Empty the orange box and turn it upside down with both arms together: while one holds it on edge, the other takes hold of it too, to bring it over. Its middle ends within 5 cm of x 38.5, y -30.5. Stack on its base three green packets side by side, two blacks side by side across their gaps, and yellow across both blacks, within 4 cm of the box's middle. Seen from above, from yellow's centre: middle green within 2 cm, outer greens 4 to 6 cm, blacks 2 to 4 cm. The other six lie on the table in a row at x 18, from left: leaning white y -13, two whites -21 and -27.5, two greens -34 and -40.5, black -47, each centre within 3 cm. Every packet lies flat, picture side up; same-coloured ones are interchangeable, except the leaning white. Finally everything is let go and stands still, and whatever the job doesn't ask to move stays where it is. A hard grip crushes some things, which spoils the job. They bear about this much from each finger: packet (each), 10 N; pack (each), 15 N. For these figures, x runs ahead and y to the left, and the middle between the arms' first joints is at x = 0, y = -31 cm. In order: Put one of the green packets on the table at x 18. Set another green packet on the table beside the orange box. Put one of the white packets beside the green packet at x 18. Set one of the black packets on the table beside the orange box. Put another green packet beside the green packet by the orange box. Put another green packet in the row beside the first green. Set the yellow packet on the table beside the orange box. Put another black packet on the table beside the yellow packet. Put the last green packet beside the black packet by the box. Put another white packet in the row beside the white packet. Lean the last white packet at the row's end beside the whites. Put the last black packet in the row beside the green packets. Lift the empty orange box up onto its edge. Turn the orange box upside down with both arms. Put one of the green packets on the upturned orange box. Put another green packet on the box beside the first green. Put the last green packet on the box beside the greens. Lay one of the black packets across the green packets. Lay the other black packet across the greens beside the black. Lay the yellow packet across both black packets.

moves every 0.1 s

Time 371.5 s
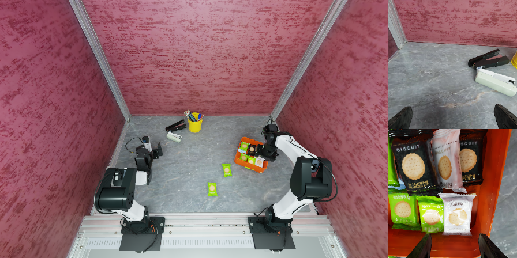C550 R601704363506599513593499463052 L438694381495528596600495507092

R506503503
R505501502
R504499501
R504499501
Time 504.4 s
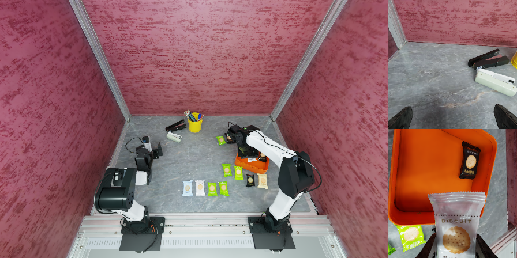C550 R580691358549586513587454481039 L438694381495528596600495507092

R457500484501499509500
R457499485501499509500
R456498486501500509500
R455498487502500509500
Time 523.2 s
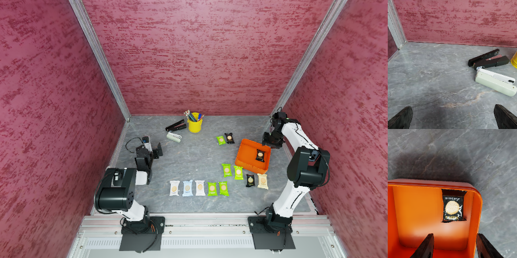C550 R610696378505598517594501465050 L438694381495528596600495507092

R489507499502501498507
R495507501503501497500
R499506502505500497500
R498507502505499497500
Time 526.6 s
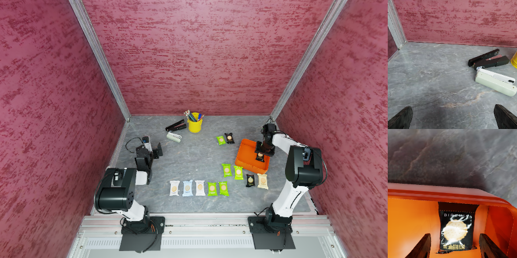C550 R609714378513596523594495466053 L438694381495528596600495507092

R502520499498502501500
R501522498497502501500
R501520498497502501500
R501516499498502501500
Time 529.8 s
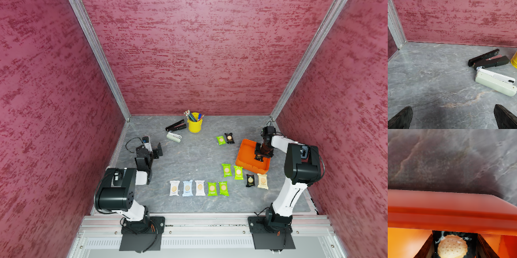C550 R609720379509597523593499464042 L438694381495528596600495507092

R499501498
R499501498
R499501498
R499501498
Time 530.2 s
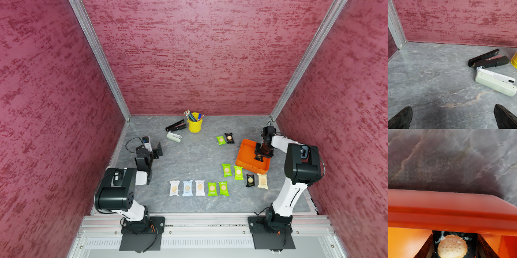C550 R608720379509597523594500465042 L438694381495528596600495507092

R499501498
R499501498
R500501498
R499501498
R500501498
R500501498
R500501498
R500501498
hold
R500501498
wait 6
R499492498
R499483497
R497464497
R495446497
R492430494505499499500
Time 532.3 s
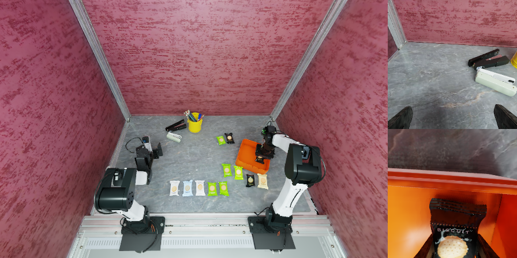C550 R607716374507599514594498465041 L438694381495528596600495507092

R490420492509500498500
R486424481509500498500
R482432473507500498500
R487452482506501498500
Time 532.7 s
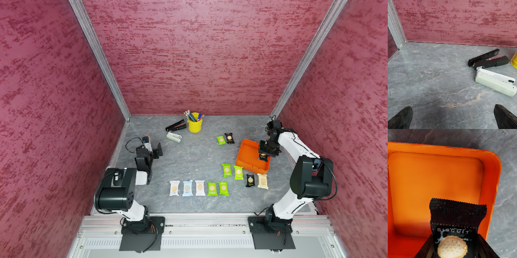C550 R604699367507598517594499467041 L438694381495528596600495507092

R494469492506502498500
R500482502505502498500
R501485507506502498500
R501485509507502498500
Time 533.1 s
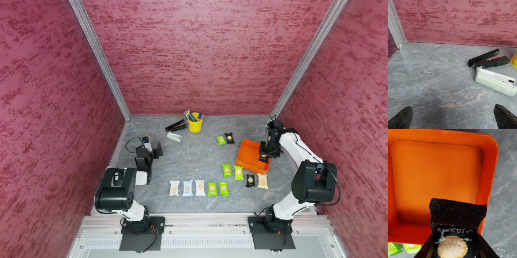C550 R602695363506599515594499466041 L438694381495528596600495507092

R501484511508502498500
R501484512508501498500
R502485511508501498500
R502488510507501498500
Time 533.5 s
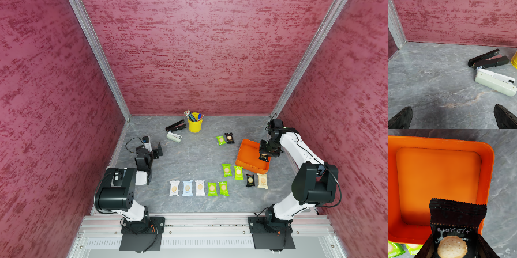C550 R602693364508598520594500465041 L438694381495528596600495507092

R502493507504500499500
R501498504
hold
R500502500
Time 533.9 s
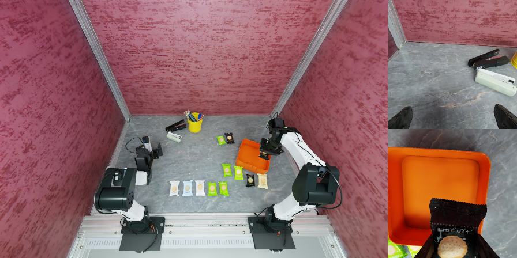C550 R602691366508597523594500465041 L438694381495528596600495507092

R500503499
R500503499
R500502499
R500502499
R500502499
R500502499
R500502499
R500502499
R500502499
R500502499
R499502499
R499502499
R488502489499498500500
R477502479499496500500
R468502470499494500500
R466497466501494500500
R469494466502495500500
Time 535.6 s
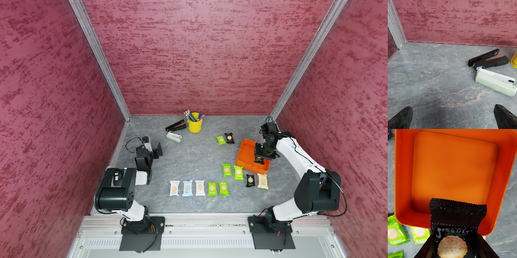C550 R592692358506597522597500475041 L438694381495528596600495507092

R470496466502496500500
R470500465500497499500
R471503465500497499500
R472504465500498499500
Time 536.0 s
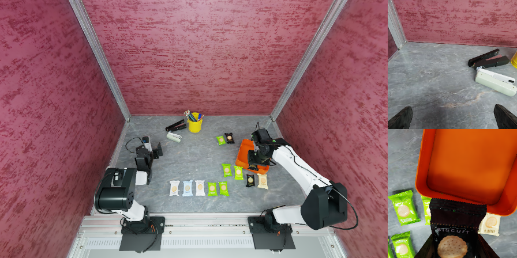C550 R580692348503597524599500485041 L438694381495528596600495507092

R474508465500498499500
R475512466500498499500
R476515468500498499500
R477520471501499499500
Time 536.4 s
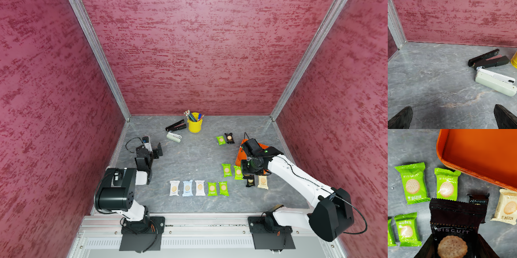C550 R570696337502598522600499494041 L438694381495528596600495507092

R478522475502499500500
R478523477503499501500
R479526481504499501500
R480526484505499501500
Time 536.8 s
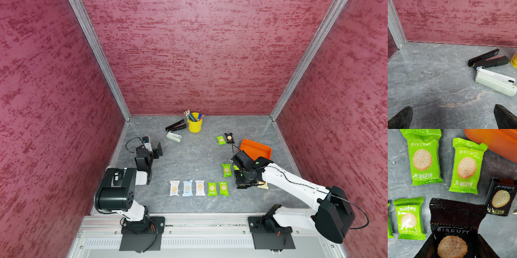C550 R562704328502598520600498502041 L438694381495528596600495507092

R483526487505500501500
R489517494504502502500
R495517500504504501500
R499519503503505501500
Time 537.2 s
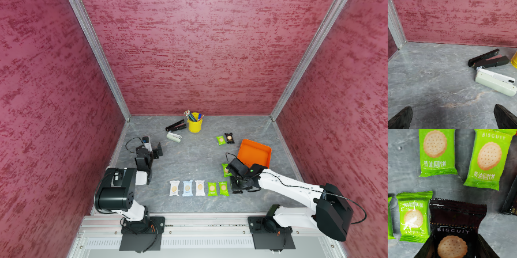C550 R558709325500597522600499504041 L438694381495528596600495507092

R501522501502504500500
R501520500502503500500
R500514501503502500500
R500511501503502500500
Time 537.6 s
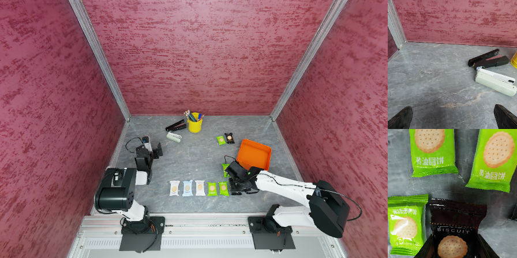C550 R558715325500597522600500503041 L438694381495528596600495507092

R502510501502502500500
R503511500502503499500
R504512500501503499500
R504512500501503499500
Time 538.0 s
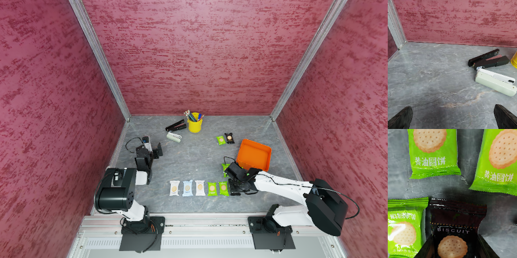C550 R557718325499597523600500503041 L438694381495528596600495507092

R504512500
R504509499
R505506499
R505504499501502499507
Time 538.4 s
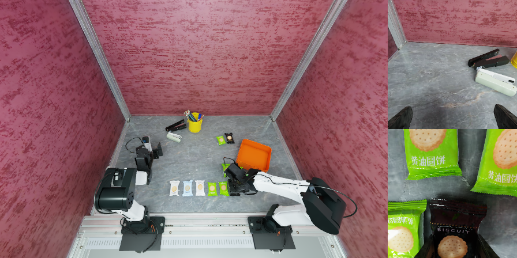C550 R557720325499597523600500503042 L438694381495528596600495507092

R505504499501502499507
R505504499501502498505
R506504498
R505503498
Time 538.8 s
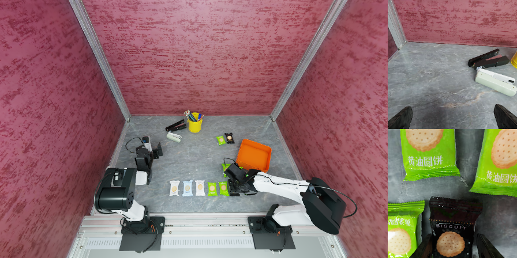C550 R558720325499597524600500502048 L438694381495528596600495507092

R503502499
hold
hold
hold
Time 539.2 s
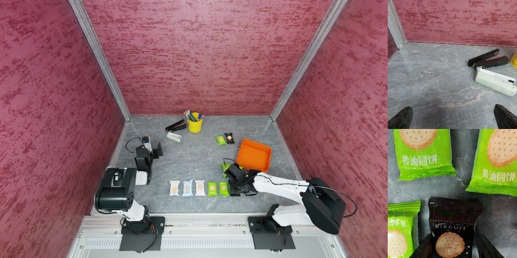C550 R558721325501597524600499501048 L438694381495528596600495507092

hold
R500487499
R500474499
R502454507500504501500
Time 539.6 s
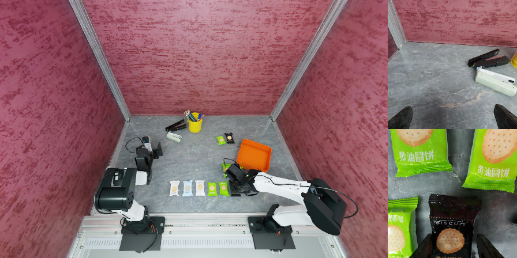C550 R559718325502597524600498501048 L438694381495528596600495507092

R502438516501509502500
R509438529500512501500
R518447536498513499500
R521464533496510497488
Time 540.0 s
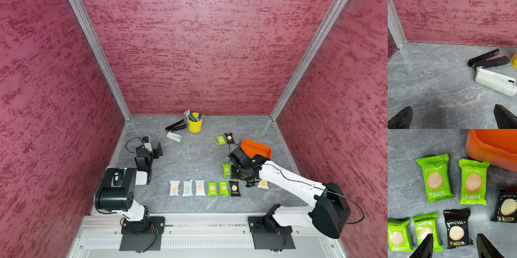C550 R559699337502596528599502487046 L438694381495528596600495507092

R517476526495506497488
R514483526495503498493
R513483531497504499500
R512483536498504500500
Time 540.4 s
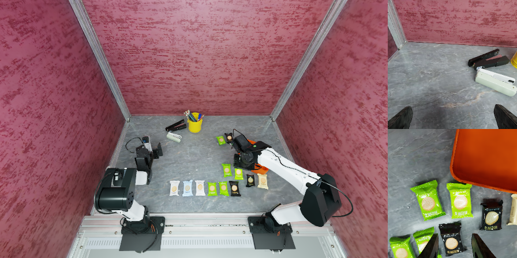C550 R564694347507597525597499478037 L438694381495528596600495507092

R510487538498504501500
R510490540499504501500
R510493540499504502500
R510497540499504502500
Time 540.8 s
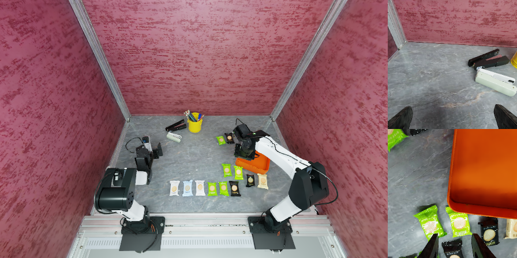C550 R568693359510597524596498471037 L438694381495528596600495507092

R510499541499504502500
R508501538499504502500
R505500528499502502500
R503503521500502502500
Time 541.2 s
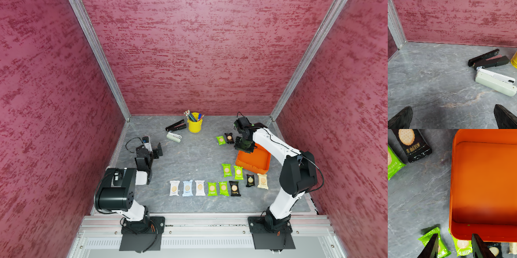C550 R571695372511597522593497464037 L438694381495528596600495507092

R502505517500502502500
R503507517500502502500
R503506518501502503500
R502504517502502503500
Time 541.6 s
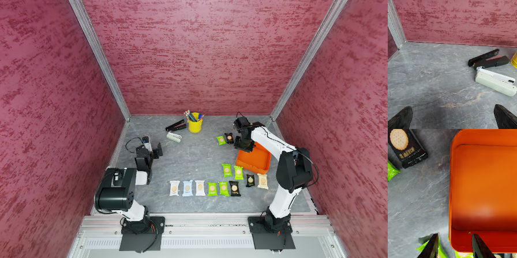C550 R572698374513597520592496462037 L438694381495528596600495507092

R501501517502502503500
R499500516502502503500
R500501516502502503500
R500501514502502503500
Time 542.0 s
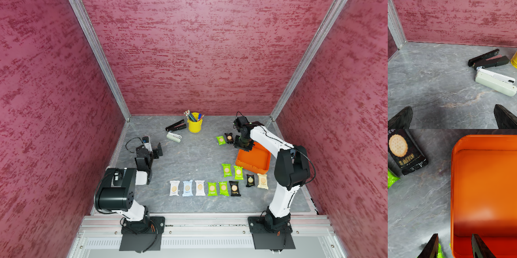C550 R573700377513597520592496460037 L438694381495528596600495507092

R501501513502502503500
R500499512502502503500
R499497510502502503500
R499495509502501503500
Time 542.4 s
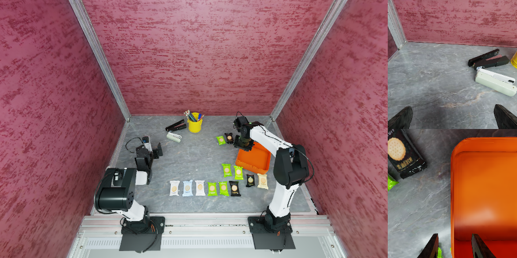C550 R573701378513597520591496459037 L438694381495528596600495507092

R499495508502501503500
R499495508502501503500
R499495508502501503500
R499496506
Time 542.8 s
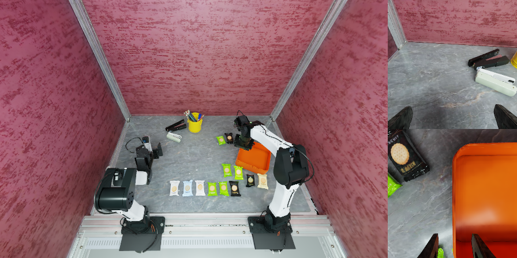C550 R573700380512597521591498459037 L438694381495528596600495507092

R499499503
hold
hold
hold
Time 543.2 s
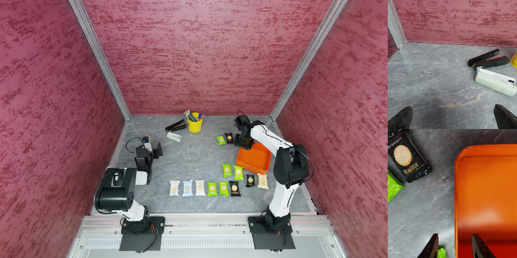C550 R573700380510597521591499458037 L438694381495528596600495507092

hold
hold
R502509502
R504520503
R505529504
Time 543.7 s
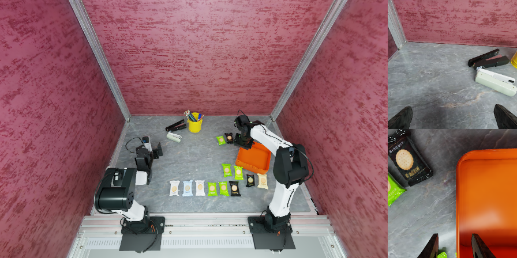C550 R573702382510597523591500458037 L438694381495528596600495507092

R505533501
R503530501
R501519501
R501515501
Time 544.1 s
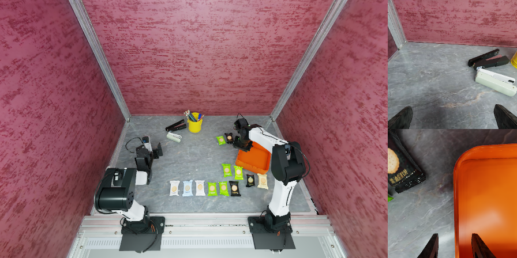C550 R574709383510597522590500457037 L438694381495528596600495507092

R502515499
R503517497498497499500
R503518496497497498500
R502517496497497498500
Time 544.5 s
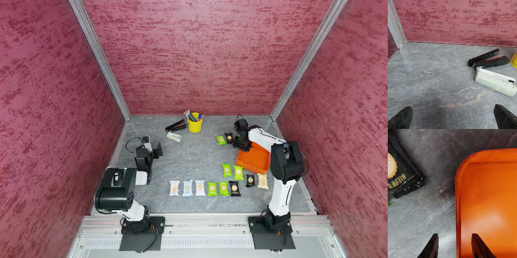C550 R575712384510597523590501457037 L438694381495528596600495507092

R502516496498498499500
R502516496498498499500
R503513495498498499500
R502511494498498499500
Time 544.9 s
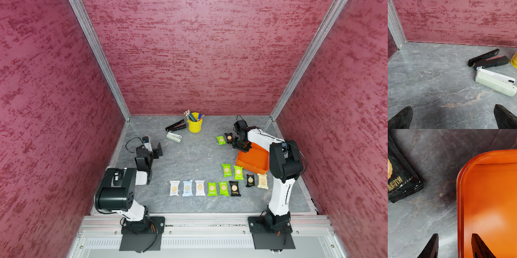C550 R575715385510597523590501457037 L438694381495528596600495507092

R502508493498498499500
R502508493497498499500
R502507493497498499500
R502507493497498499500
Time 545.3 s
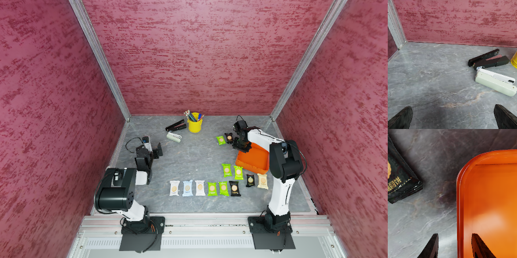C550 R575715385510597523590501457037 L438694381495528596600495507092

R501506493497498499500
R501505495
R500502497
R500501498499499499463
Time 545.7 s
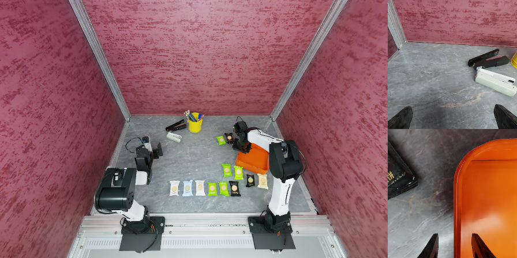C550 R575716384510597522591500458037 L438694381495528596600495507092

R500501498500500499464
R500500498500500500485
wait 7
R501489499 L508499496500504500500
R501478500 L515498492500507500500
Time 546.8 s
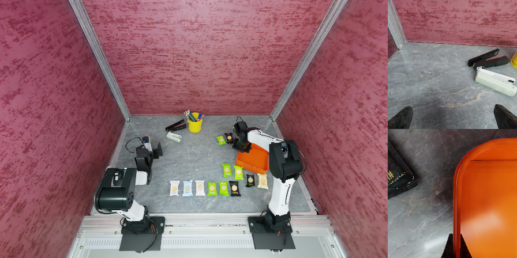C550 R575717384510597522591499459003 L439694381495528596600495506092

R495464500501500501497 L519498488500509501500
R490450502504500503497 L520498487500510501500
R487443505507501505497 L518499488500509501500
R483437507511503508497 L517501489500509501500
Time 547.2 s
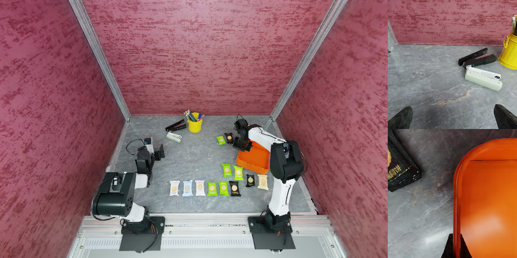C550 R574711383508598519591500459003 L444692378503526596600495499092

R477433508513504511497 L518502488499510501500
R474435508514504512497 L517500489500509501500
R470437509516505514497 L519498488500510501500
R468438509517506516497 L521499487500511502500
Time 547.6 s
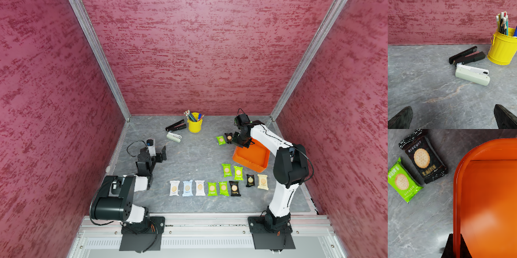C550 R568700383500597525590511457003 L448692376509526596600495492092

R472445509516506514497 L517501488499509502500
R470443511518506516497 L518502487499510502500
R467441512520507519497 L520502486499511501500
R473447512518506516497 L516503488499509501500
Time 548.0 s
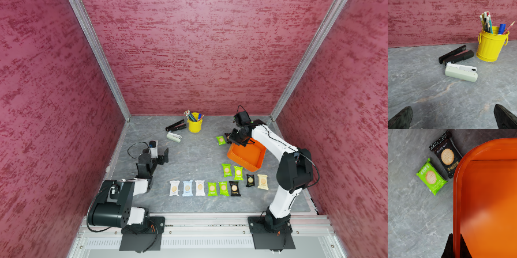C550 R561691383490594533585525454003 L453691373517525595599495484092

R471446510519506518497 L518502487499510501500
R470448509520506519497 L519502486499510502500
R466447508522507522497 L523501483499512502500
R462442508524507524497 L524501483500513502500
